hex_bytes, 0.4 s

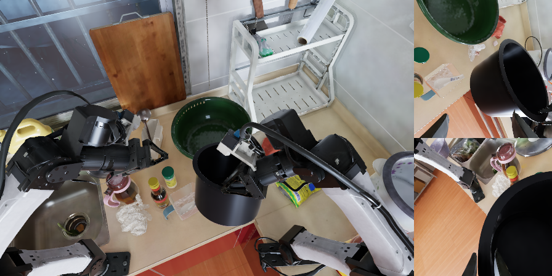R 39 531 219, -78 62 -7, 31 47 83, 16. L -137 532 290, 63 70 33, 76 -65 -7, 62. Camera 875, -1 83 55, 100 1 0

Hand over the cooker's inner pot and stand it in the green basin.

7ED7AC8858AC78877CFFF8037FB7FB8008008004F9
